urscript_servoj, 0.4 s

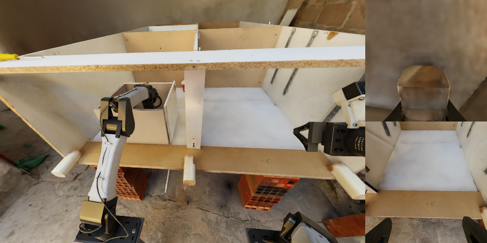R joints -41 39 65 -68 -34 -27, 189 -319 317, 84 2 -54, 2 -100 1, 92. L joints -4 144 132 -77 2 -23, 490 243 52, 2 -4 -100, 34 -94 5, 44. Camera -84 2 565, 77 9 -63, 9 -100 -4
servoj([-0.7154, 0.6825, 1.1416, -1.1784, -0.5977, -0.4654]) # right
rq_move(0) # right
servoj([-0.0617, 2.5109, 2.3066, -1.3454, 0.0393, -0.4094]) # left
rq_move(133) # left

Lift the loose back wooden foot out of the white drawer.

servoj([0.0186, 2.2536, 2.1368, -1.1038, 0.3454, -0.4734]) # left
rq_move(255) # left
